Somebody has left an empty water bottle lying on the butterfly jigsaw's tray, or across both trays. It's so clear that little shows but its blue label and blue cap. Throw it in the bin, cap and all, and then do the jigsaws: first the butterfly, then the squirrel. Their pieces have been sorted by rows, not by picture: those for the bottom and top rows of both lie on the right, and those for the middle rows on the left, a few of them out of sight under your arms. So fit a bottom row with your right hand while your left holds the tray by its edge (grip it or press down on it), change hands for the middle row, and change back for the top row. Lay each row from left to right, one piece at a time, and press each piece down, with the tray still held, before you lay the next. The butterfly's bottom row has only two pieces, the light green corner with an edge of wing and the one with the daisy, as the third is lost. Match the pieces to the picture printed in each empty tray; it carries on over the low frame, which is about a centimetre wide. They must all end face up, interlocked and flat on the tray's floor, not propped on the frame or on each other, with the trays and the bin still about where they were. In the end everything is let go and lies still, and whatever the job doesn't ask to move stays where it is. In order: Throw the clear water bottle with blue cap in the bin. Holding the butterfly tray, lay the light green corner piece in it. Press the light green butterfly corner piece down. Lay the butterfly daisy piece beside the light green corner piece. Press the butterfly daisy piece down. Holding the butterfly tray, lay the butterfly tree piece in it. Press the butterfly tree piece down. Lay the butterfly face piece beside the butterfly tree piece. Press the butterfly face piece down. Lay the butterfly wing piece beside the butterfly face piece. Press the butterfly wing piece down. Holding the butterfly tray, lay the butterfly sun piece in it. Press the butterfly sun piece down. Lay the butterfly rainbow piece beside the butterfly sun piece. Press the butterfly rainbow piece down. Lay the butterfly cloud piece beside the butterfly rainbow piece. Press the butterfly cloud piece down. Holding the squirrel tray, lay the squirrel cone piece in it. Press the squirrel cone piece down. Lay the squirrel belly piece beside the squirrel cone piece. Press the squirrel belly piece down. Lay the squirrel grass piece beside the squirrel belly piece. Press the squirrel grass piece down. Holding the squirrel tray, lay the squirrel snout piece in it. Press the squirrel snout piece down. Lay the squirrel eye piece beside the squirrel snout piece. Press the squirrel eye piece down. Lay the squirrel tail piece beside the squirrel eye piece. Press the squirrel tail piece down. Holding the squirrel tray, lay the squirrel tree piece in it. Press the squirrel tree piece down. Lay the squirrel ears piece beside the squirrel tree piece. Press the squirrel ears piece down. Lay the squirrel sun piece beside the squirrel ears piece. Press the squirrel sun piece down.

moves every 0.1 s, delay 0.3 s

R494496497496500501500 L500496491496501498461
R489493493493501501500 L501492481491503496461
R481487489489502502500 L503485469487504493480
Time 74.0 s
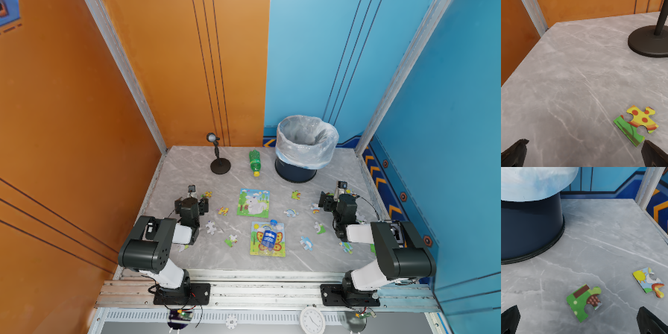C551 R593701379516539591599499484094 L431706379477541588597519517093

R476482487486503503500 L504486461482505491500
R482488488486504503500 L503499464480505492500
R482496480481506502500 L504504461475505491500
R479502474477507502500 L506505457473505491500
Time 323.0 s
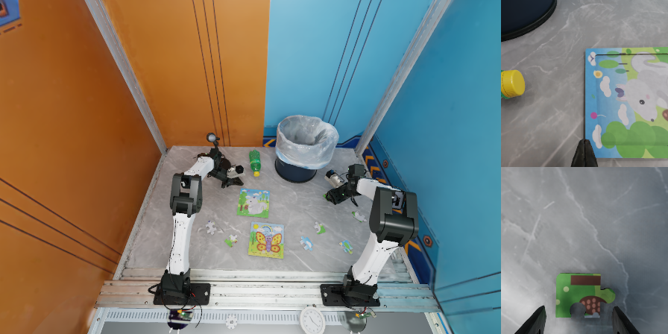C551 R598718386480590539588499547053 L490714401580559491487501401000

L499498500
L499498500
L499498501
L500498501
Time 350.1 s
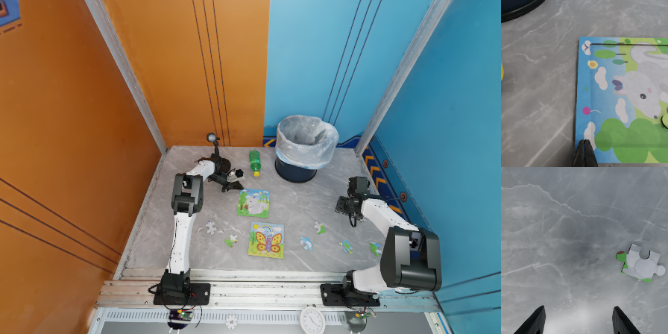C551 R607706362520590538588500453053 L490720399581558489487498401000

R533517497500516499500 L496514496498500505500
R527515499501513499500 L496514495498500505500
R524514500501511499500 L496514495498500505500
R519512500501509498500 L495514496498500505500
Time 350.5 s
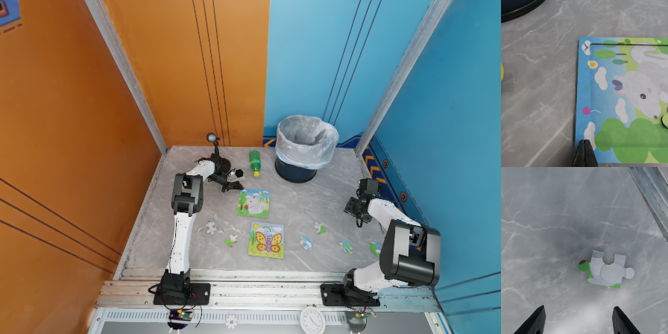C551 R618709360526591533579500438053 L490720399581558489487498401000

R513513500500506498500 L495514496498500505500
R508514501500503498500 L495514496498500505500
R506517500 L496514495498500505500
R506518498 L496514495498500505500
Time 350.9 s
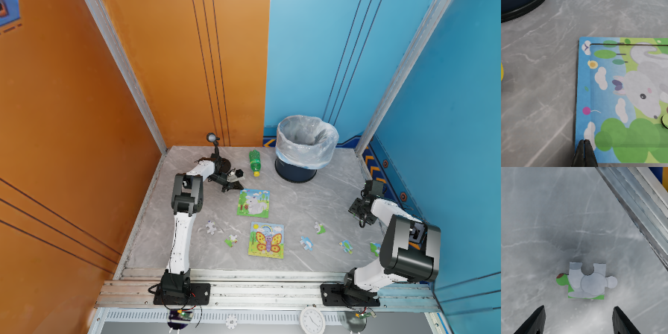C551 R623711360528590532574501432053 L490720399581558489487498401000

R505519497 L495514495498500505500
R505519497 L495514496498500505500
R505517497 L495514496498500505500
R505514497 L496514495498500505500
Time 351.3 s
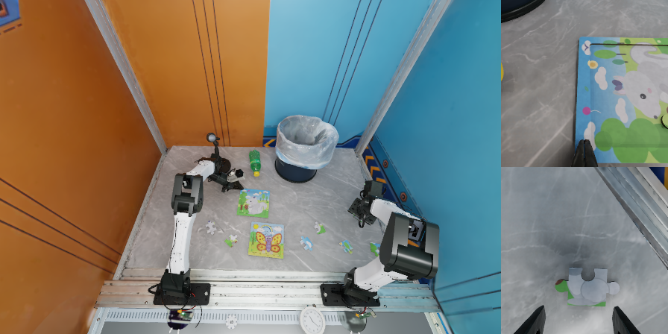C551 R623714361529590532573501432053 L490720399581558489487498401000

R505511497 L495514496498500505500
R505510497 L495514495498500505500
R505511496 L495514496498500505500
R504510496 L496514495498500505500
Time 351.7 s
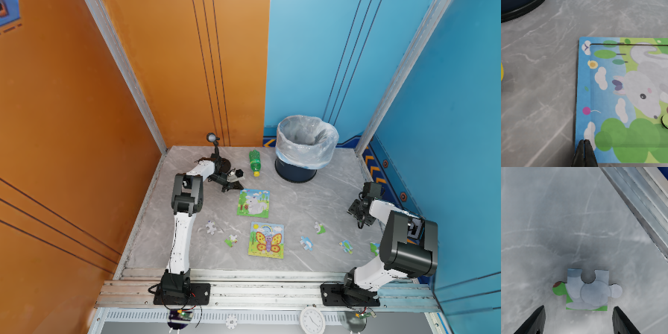C551 R623715361529590533573501432053 L490720399581558489487498401000

R503505498 L496514495498500505500
R502501500 L495514496498500505500
L495514496498500505500
L495514496498500505500
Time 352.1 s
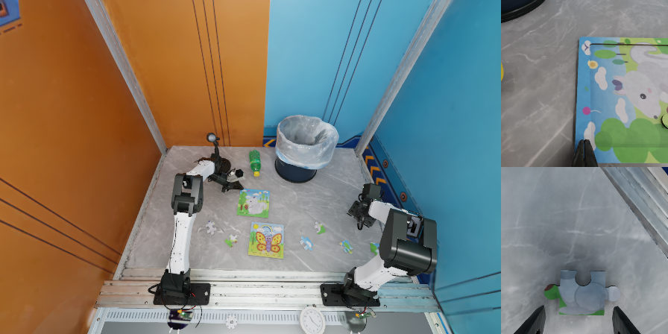C551 R624718360530590531573499431053 L490720399581558489487498401000

L496514495498500505500
L496514495498500505500
L495514496498500505500
L495514496498500505500
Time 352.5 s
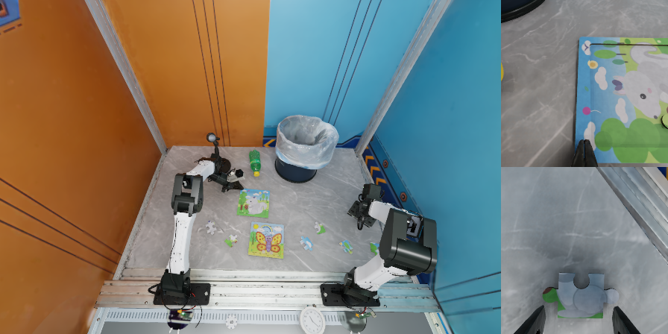C551 R624718360530590531572500431053 L490720399581558489487498401000

R498503499 L495514496498500505500
R497506499 L496514495498500505500
R497507499 L495514496498500505500
R498507500 L495514495498500505500
R498505502 L495514496498500505500
R498504503 L496514495498500505500
R498503503 L496514495498500505500
R498502502 L495514495498500505500
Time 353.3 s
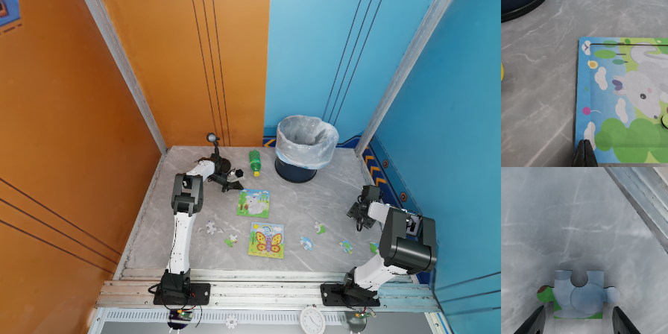C551 R624720359530590530572499430053 L490720399581558489487498401000

R498501502 L495514496498500505500
R498501502 L495514496498500505500
R498501502 L496514495498500505500
R498501501 L496514496498500505500
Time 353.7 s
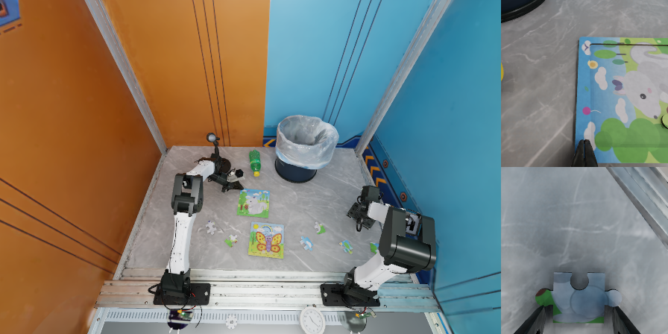C551 R624721359530590531572500430053 L490720399581558489487498401000

L496514495498500505500
L495514496498500505500
L495514496498500505500
L495514496498500505500
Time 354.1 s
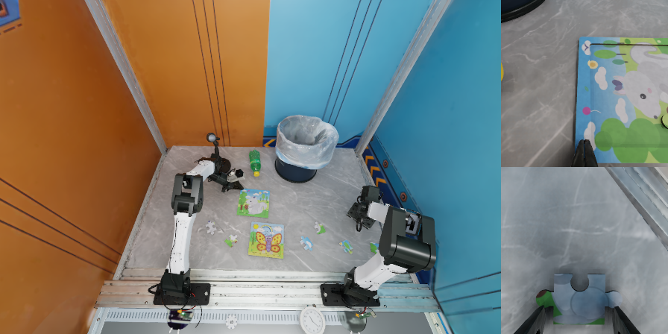C551 R624721359531590531572500430053 L490720399581558489487498401000

L495514495498500505500
L495514496498500505500
L496514496498500505500
L496514495498500505500
L496514495498500505500
R499501500499500501495 L495514496498500505500
R499501500500500501495 L495514496498500505500
R499501500500500501494 L495514496498500505500
R500500499499500501494 L495514496498500505500
R500500498499500501494 L496514496498500505500
R500500498499500500494 L496514496498500505500
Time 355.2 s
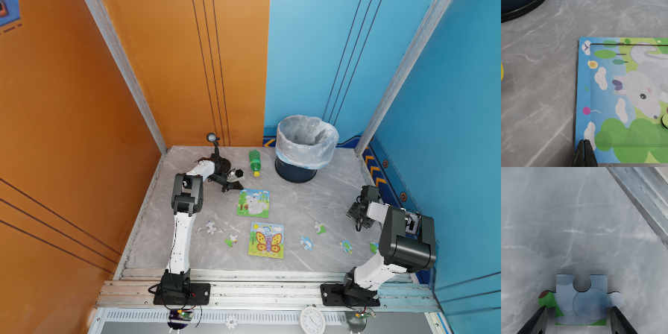C551 R624721360531590531572500431049 L490720399581558489487498401000

R500500498499500500494 L495514495498500505500
R500500498499500500494 L495514496498500505500
L495514496498500505500
L496514495498500505500
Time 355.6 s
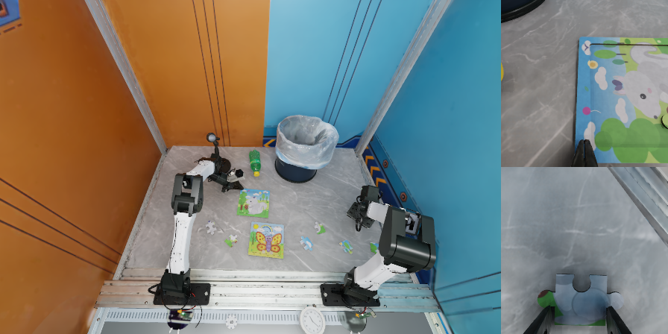C551 R624721360530590532572500431042 L490720399581558489487498401000

L496514495498500505500
L495514496498500505500
R500491498502500499495 L495514496498500505500
R500482498505500498507 L495514496498500505500
R500473499505500498500 L496514495498500505500
R501466503506500498500 L496514496498500505500
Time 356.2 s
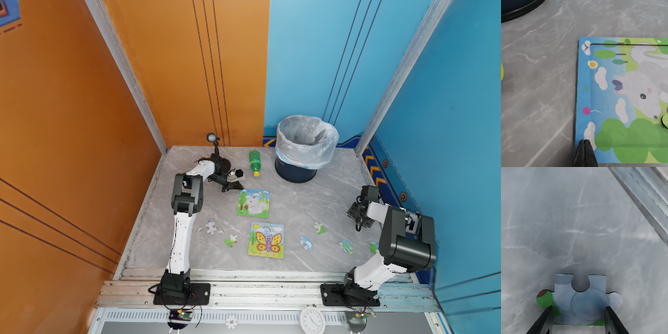C551 R624721360530590532572500431040 L490720399581558489487498401000

R493469508506498498500 L495514496498500505500
R484473511505497498500 L495514496498500505500
R471477512505495499500 L495514496498500505500
R463478513505495499500 L496514495498500505500
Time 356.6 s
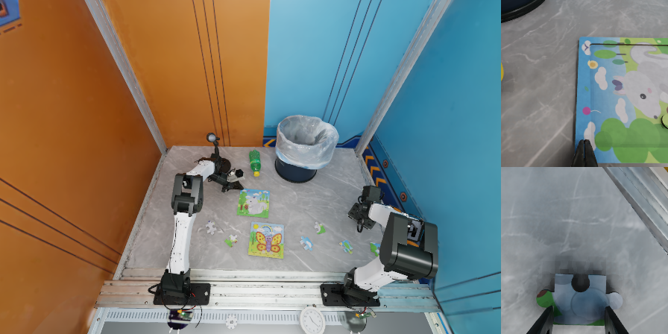C551 R623716357530590531572500431040 L490720399581558489487498401000

R467478513506497499500 L495514496498500505500
R468478513507498499500 L495514495498500505500
R467478514507498499500 L495514496498500505500
R462478514507497499500 L496514495498500505500
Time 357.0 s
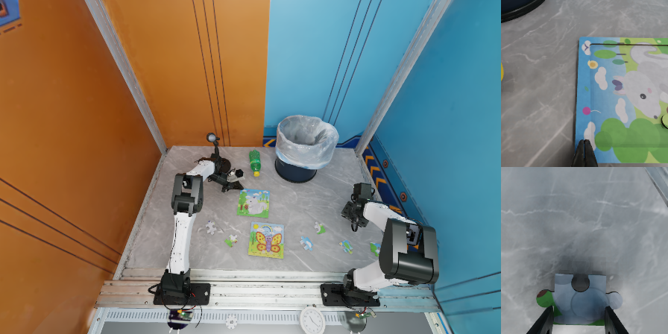C551 R610714358526591531578498438040 L490720399581558489487498401000

R475480514508499499500 L496514495498500505500
R475480513508500500500 L496514495498500505500
R472481513508500500500 L495514496498500505500
R461479515508498500500 L495514496498500505500
